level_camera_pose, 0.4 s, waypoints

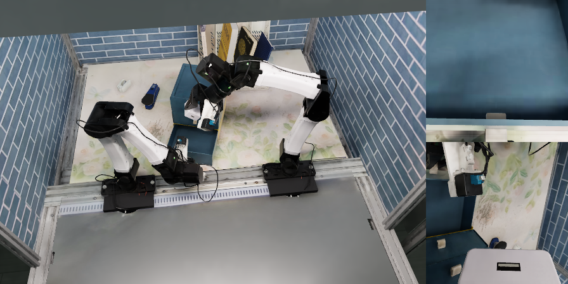R -63 837 783, -63 77 10, -78 -62 -9, 49. L -99 1113 761, 23 63 74, 97 -14 -18, 15. Camera 1150, 0 79 61, 100 0 0
R484709446437577510422438491049 L475778440523563574597486482015

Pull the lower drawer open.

R484709446437577510422438491037 L475778440523564573597485482009
